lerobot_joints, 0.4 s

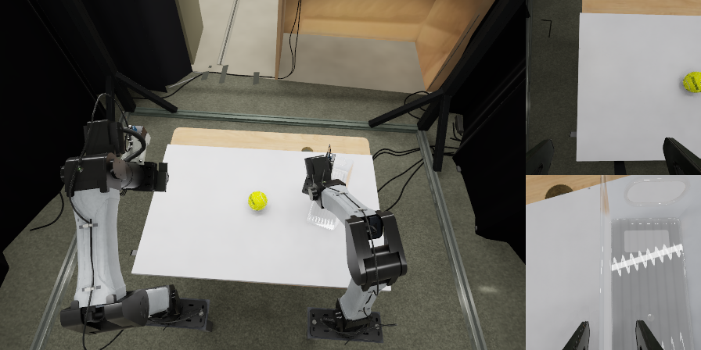R joints 15 104 62 -18 17 28, 421 -183 53, 55 -15 -82, -28 -96 -1, 40. L joints 12 78 98 -84 6 10, 278 293 304, 47 -1 -88, 1 -100 1, 92. Camera -80 -20 962, 50 3 -86, 7 -100 0
{"right_j1.pos": 15.4, "right_j2.pos": 103.8, "right_j3.pos": 61.8, "right_j4.pos": -17.6, "right_j5.pos": 17.2, "right_j6.pos": 27.5, "right_grip.pos": 43, "left_j1.pos": 12.4, "left_j2.pos": 77.6, "left_j3.pos": 98.4, "left_j4.pos": -83.5, "left_j5.pos": 6.2, "left_j6.pos": 10.3, "left_grip.pos": 100}

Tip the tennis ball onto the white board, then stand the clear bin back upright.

{"right_j1.pos": 16.5, "right_j2.pos": 98.7, "right_j3.pos": 64.6, "right_j4.pos": -26.4, "right_j5.pos": 18.6, "right_j6.pos": 28.5, "right_grip.pos": 43, "left_j1.pos": 12.4, "left_j2.pos": 77.6, "left_j3.pos": 98.4, "left_j4.pos": -83.5, "left_j5.pos": 6.2, "left_j6.pos": 10.3, "left_grip.pos": 100}
